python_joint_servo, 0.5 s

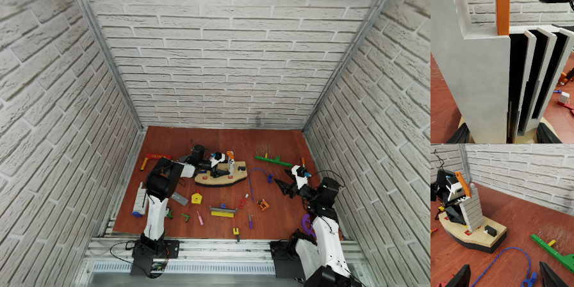R joints -23 44 24 -4 -61 -23, 266 -257 209, 75 63 -22, 65 -76 1, 70. L joints -23 123 64 32 65 26, 375 -19 95, -1 -98 -19, -100 1 -1, 67. Camera -107 56 915, 62 -1 -79, 1 -100 2
right.servo_j([-0.396, 0.776, 0.413, -0.074, -1.059, -0.401])
right.gripper.move(0.070)
left.servo_j([-0.395, 2.152, 1.121, 0.556, 1.136, 0.454])
left.gripper.move(0.067)

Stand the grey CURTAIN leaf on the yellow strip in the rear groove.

right.gripper.move(0.069)
left.servo_j([-0.388, 2.148, 1.116, 0.547, 1.143, 0.455])
left.gripper.move(0.077)
